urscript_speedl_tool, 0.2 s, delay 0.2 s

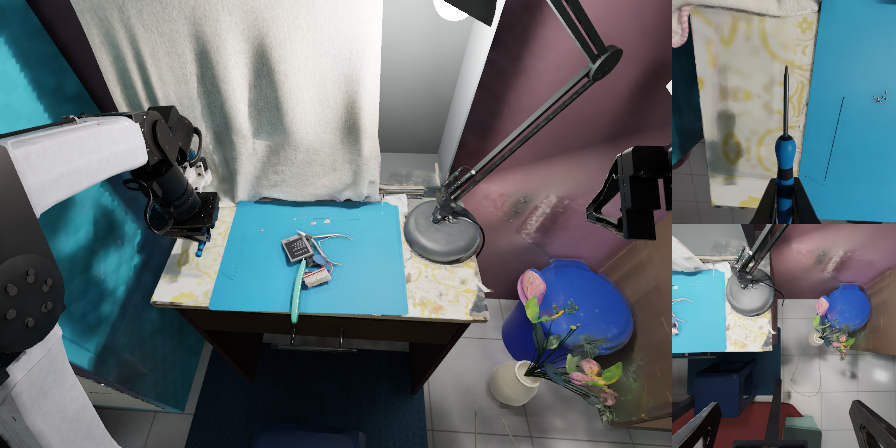R 277 250 192, 2 88 47, 100 1 -7, 95. L -256 506 356, -1 100 9, 100 1 2, 13. Camera 570, -2 80 60, 100 3 0

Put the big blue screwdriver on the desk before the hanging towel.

speedl(in_tool([0.000, 0.000, 0.000, 0.00, 0.00, 0.00]), a=5) # right
rq_move(0) # right
speedl(in_tool([-0.013, 0.008, 0.059, 0.00, 0.00, 0.00]), a=5) # left
rq_move(255) # left
